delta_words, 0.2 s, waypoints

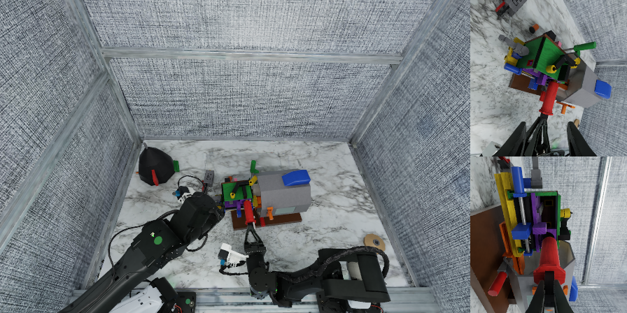R 71 753 290, -12 1 99, 1 -100 2, 10. L -39 643 305, 38 67 64, 61 -70 36, 42. Camera 900, 2 78 63, 100 -3 0

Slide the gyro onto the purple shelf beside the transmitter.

R left 4 down 6 ccw 1 tipright 1 close 10 L right 0 tipaway 0 open 1
